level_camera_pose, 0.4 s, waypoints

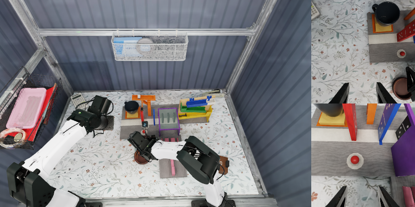R -57 866 454, -3 68 73, 100 -2 6, 45. L -246 711 453, -4 87 50, 100 5 0, 39. Camera 925, -1 78 63, 100 1 0
R486716364497568573600498506045 L438678363496587550600505500039

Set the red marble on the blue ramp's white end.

R481718368496565576600500506045 L427677348499593537600502497040
